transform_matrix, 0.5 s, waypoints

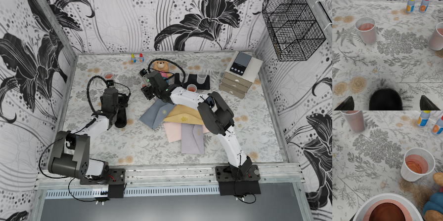R 445 115 86, 58 52 -63, 67 -74 1, 50. L 376 264 112, 80 7 -59, 9 -100 0, 75. Camera -166 21 995, 46 -1 -89, -3 -100 0
right matrix: 0.467 0.671 0.576 0.445 0.428 -0.741 0.517 0.115 0.774 0.005 -0.634 0.086; gripper: 0.050
left matrix: 0.587 0.086 0.805 0.376 0.050 -0.996 0.070 0.264 0.808 -0.001 -0.590 0.112; gripper: 0.075

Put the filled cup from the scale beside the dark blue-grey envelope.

right matrix: 0.410 0.710 0.572 0.446 0.423 -0.704 0.570 0.149 0.808 0.008 -0.589 0.037; gripper: 0.048
left matrix: 0.587 0.086 0.805 0.376 0.050 -0.996 0.070 0.265 0.808 -0.001 -0.589 0.112; gripper: 0.076
